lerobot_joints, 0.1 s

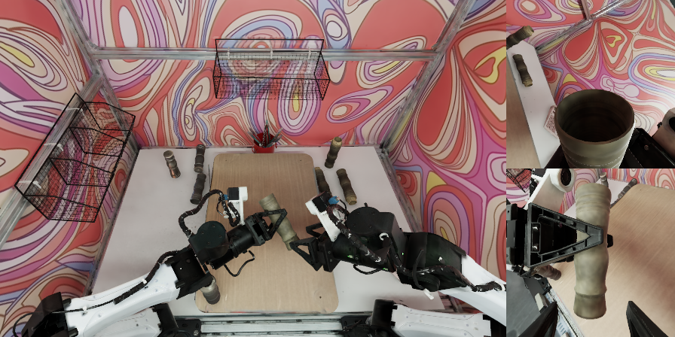R joints 62 54 70 -51 5 24, 142 -61 327, 44 69 -57, 66 -68 -31, 65. L joints -57 59 37 25 1 -64, 204 -11 328, 54 -84 4, -38 -20 90, 36. Camera -112 61 894, 63 -2 -78, -2 -100 1
{"right_j1.pos": 62.2, "right_j2.pos": 53.8, "right_j3.pos": 70.0, "right_j4.pos": -50.8, "right_j5.pos": 4.7, "right_j6.pos": 24.3, "right_grip.pos": 72, "left_j1.pos": -57.4, "left_j2.pos": 58.8, "left_j3.pos": 36.8, "left_j4.pos": 24.7, "left_j5.pos": 0.7, "left_j6.pos": -63.8, "left_grip.pos": 39}

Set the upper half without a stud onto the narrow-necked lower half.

{"right_j1.pos": 61.8, "right_j2.pos": 51.1, "right_j3.pos": 68.3, "right_j4.pos": -49.7, "right_j5.pos": 4.1, "right_j6.pos": 12.7, "right_grip.pos": 78, "left_j1.pos": -50.3, "left_j2.pos": 56.6, "left_j3.pos": 41.0, "left_j4.pos": 11.5, "left_j5.pos": 13.0, "left_j6.pos": -68.1, "left_grip.pos": 33}
